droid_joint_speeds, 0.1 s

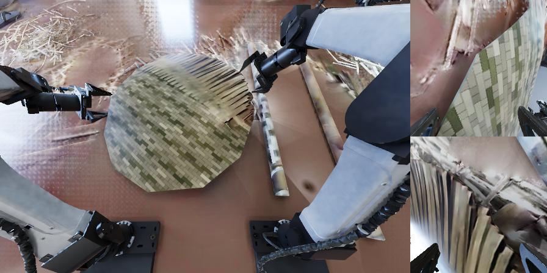R joints -2 127 108 -48 -24 45, 521 -179 107, 37 40 -84, -57 -62 -54, 93. L joints 37 132 99 -48 47 -13, 445 404 54, 51 -53 -67, 49 -45 74, 93. Camera 103 -1 451, 44 0 -90, 0 -100 0

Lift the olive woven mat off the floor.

[0.00, 0.00, 0.02, -0.02, 0.00, 0.00, 0.00, 0.00, 0.00, 0.00, 0.00, 0.00, 0.00, 0.00]
